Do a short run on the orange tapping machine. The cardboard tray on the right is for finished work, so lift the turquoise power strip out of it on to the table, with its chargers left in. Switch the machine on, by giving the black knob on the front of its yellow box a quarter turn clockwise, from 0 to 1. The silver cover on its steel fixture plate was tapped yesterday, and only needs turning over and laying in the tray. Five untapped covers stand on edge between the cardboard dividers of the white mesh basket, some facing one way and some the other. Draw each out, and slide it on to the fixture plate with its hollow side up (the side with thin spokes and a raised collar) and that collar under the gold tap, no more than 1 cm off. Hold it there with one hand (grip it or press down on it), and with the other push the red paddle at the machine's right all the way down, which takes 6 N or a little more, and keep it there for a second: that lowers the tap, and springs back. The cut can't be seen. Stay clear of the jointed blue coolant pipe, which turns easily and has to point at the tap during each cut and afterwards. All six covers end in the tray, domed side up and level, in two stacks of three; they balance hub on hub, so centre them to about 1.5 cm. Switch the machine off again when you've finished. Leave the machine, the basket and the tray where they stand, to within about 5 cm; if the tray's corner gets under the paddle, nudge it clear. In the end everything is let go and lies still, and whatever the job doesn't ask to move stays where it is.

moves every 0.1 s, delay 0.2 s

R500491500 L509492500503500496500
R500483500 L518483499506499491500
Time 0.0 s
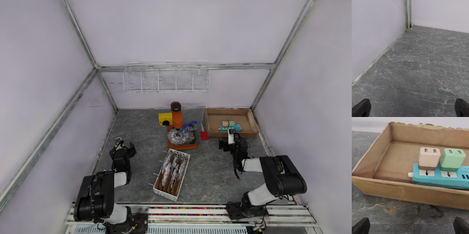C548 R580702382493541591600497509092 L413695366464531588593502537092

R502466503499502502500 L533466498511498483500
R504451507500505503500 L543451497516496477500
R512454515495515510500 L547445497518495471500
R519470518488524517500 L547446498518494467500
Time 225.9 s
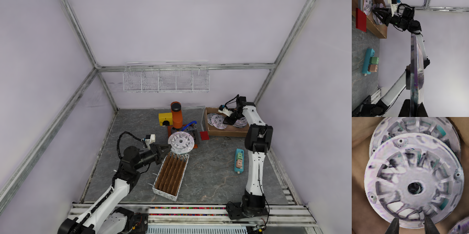C548 R587707420466590529565501576029 L492653339589502546500400503006

hold
hold
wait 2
R501502498497502497511
R503503495494505493511
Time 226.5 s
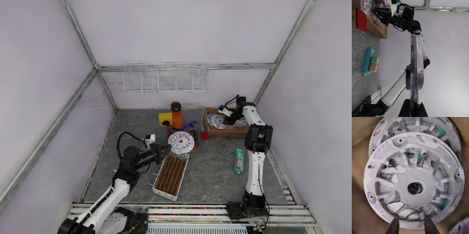C548 R587707420466590529565501576029 L492653339589502546500400503006

R504503493491507491518
R504503492490509490513
R503505491488509490519
R504511488486510490513
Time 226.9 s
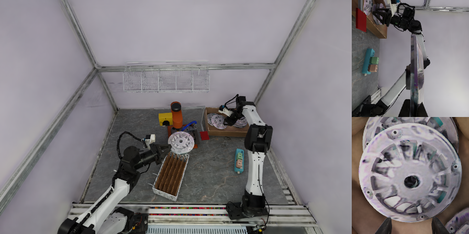C548 R589706419474593527569498573051 L492653339589502546500400503006

R505514486485511490519
R506514484484511490513
R504511486487508493506
R503509489491505495500
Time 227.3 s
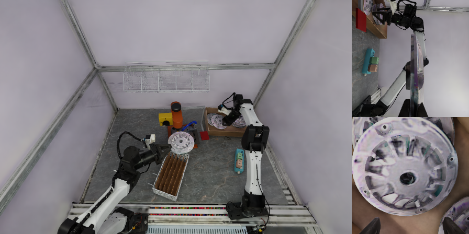C548 R590707418484596522574497568072 L492653339589502546500400503006

R501509488492503497500
R500508491494502499500
R499507494496502499500
R499506496497501500500
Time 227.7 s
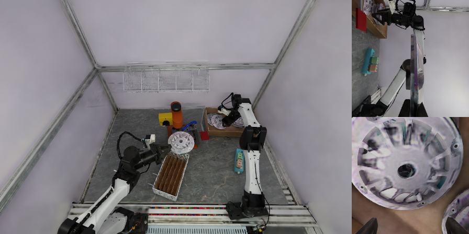C548 R591707417489598516576498564075 L492653339589502546500400503006

R498506497
R498506497
R499504498
hold
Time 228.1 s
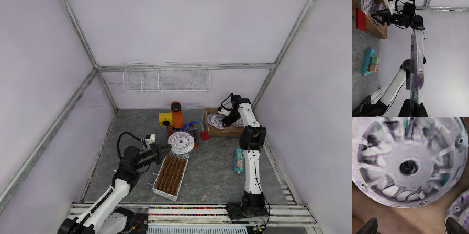C548 R591708416489598514577499564075 L492653339589502546500400503006

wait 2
R500504500
R500509499499500499500
R500513499
R499513501
